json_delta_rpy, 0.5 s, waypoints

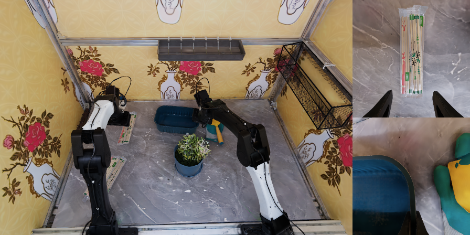R 540 -82 61, 46 11 -88, -15 -97 -20, 6. L 491 318 100, 29 -3 -96, -11 -99 -1, 59. Camera -137 62 882, 65 -2 -76, -3 -100 0

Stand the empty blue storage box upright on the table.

{"right": {"position": {"x": 9.9, "y": -1.4, "z": -11.1}, "rotation": {"roll": -1.6, "pitch": -2.8, "yaw": -1.9}, "grip": 0.37}, "left": {"position": {"x": 0.0, "y": -0.1, "z": 0.2}, "rotation": {"roll": -0.1, "pitch": 0.1, "yaw": -0.2}, "grip": 0.63}}
